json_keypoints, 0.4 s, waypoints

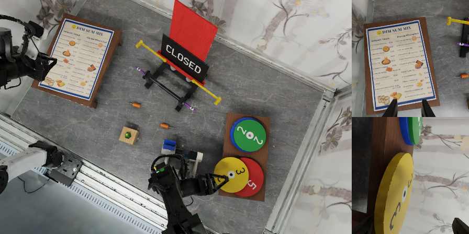R 218 -270 131, 61 -76 -24, 19 -15 97, 93. L 299 371 292, 57 1 -82, 2 -100 0, 29. Camera 203 -118 1022, 16 9 -98, 46 -89 -1
{"right": {"points": [144.5, -179.7, 159.2, 207.2, -261.9, 75.9, 228.7, -278.8, 185.9]}, "left": {"points": [230.3, 369.2, 390.9, 299.4, 346.1, 292.4, 298.3, 395.4, 292.4]}}

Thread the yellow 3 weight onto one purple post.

{"right": {"points": [147.6, -177.6, 159.3, 216.4, -260.3, 95.2, 227.8, -273.6, 164.6]}, "left": {"points": [230.2, 369.2, 391.0, 299.3, 345.7, 292.5, 298.2, 395.9, 292.6]}}
